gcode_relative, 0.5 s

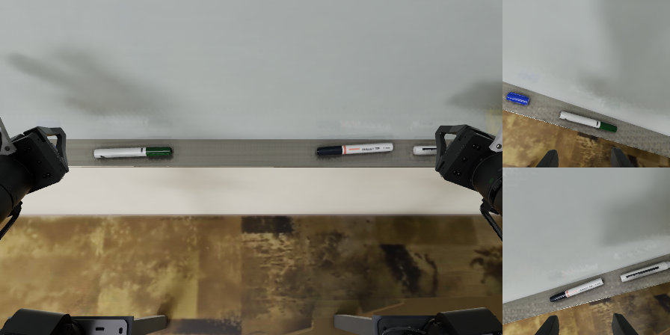R 278 -279 227, 73 6 -68, -22 -92 -32, 42. L 275 290 220, 72 -4 -69, 25 -92 31, 42. Camera 62 9 787, 29 -1 -96, 0 -100 1

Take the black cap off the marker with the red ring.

T1 G91 G1 X6.3 Y44.2 Z-54.0 A12.4 B7.7 C-11.9 S41.1
T2 G91 G1 X7.5 Y-39.4 Z-52.6 A-12.5 B6.8 C13.1 S41.0
